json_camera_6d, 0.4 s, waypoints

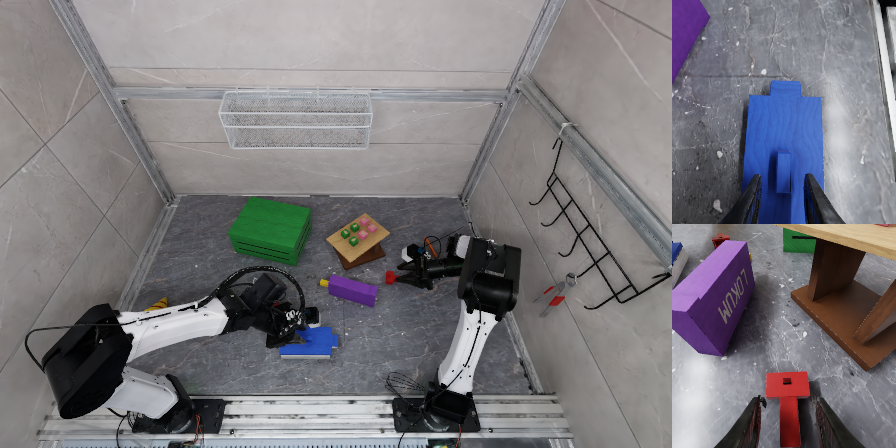R 201 153 966, -86 20 47, 17 -75 64, 37. L -91 290 819, 60 52 61, 1 76 -65, 29. Camera 877, 1 -65 -76
{"right": {"position": [0.201, 0.153, 0.966], "rotation": [-0.480, -0.627, -0.614, 0.168, -0.752, 0.637], "gripper": 0.037}, "left": {"position": [-0.091, 0.290, 0.819], "rotation": [0.800, -0.397, -0.449, 0.010, 0.758, -0.652], "gripper": 0.029}}

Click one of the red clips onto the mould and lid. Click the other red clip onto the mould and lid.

{"right": {"position": [0.201, 0.153, 0.966], "rotation": [-0.479, -0.627, -0.614, 0.168, -0.752, 0.637], "gripper": 0.036}, "left": {"position": [-0.084, 0.284, 0.810], "rotation": [0.773, -0.407, -0.487, -0.003, 0.765, -0.644], "gripper": 0.030}}
